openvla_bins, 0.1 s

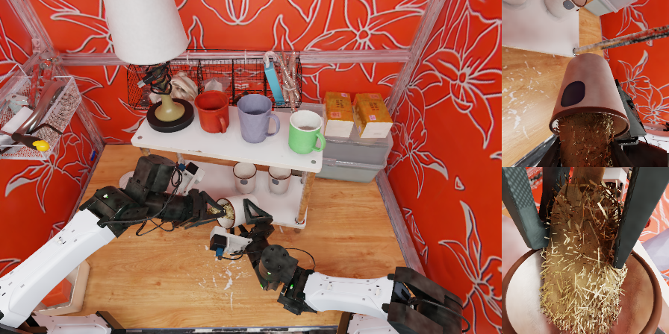R -26 115 730, -41 -74 54, 46 -68 -58, 73. L -83 113 691, 79 23 57, 61 -39 -69, 39. Camera 882, -1 -64 -76

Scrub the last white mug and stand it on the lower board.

128 128 128 128 128 128 170 128 128 128 160 130 154 77
